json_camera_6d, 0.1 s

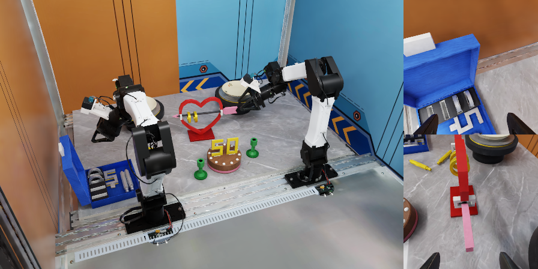R 170 -129 1459, -87 42 27, -6 -62 78, 60. L -352 -7 1158, -76 46 45, 3 -67 74, 72. Camera 920, 0 -80 -60
{"right": {"position": [0.170, -0.129, 1.459], "rotation": [-0.494, -0.664, -0.562, -0.058, -0.620, 0.783], "gripper": 0.060}, "left": {"position": [-0.352, -0.007, 1.158], "rotation": [-0.644, -0.583, -0.495, 0.031, -0.667, 0.745], "gripper": 0.072}}

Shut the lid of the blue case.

{"right": {"position": [0.171, -0.135, 1.453], "rotation": [-0.478, -0.648, -0.593, -0.066, -0.647, 0.760], "gripper": 0.060}, "left": {"position": [-0.395, 0.009, 1.123], "rotation": [-0.673, -0.481, -0.561, -0.202, -0.610, 0.766], "gripper": 0.072}}
